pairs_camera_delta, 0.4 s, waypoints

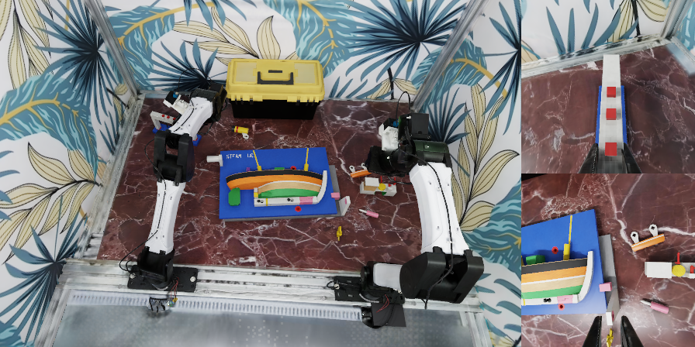R 310 -26 886, -19 5 98, 96 19 18, 15. L -300 -187 1128, -80 5 60, 33 -80 50, 18. Camera 979, 1 -50 -87

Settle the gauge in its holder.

R: position x=+0 y=+0 z=+0 grip=-1 | L: position x=+143 y=+41 z=-117 rotation rx=+0.6 ry=+11.5 rz=+20.1 grip=-17
